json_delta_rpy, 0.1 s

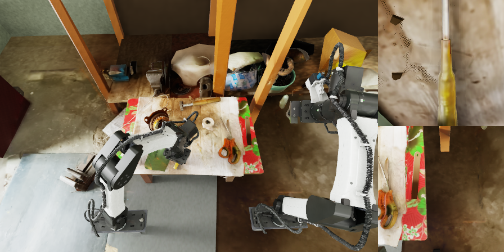R 277 -356 322, 50 0 -87, -2 -100 -1, 94. L 246 81 18, -1 1 -100, -42 -91 -1, 30. Camera -114 24 916, 51 0 -86, -2 -100 -2

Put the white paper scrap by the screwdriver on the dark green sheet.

{"left": {"position": {"x": 0.3, "y": -0.3, "z": 5.9}, "grip": 0.33}}
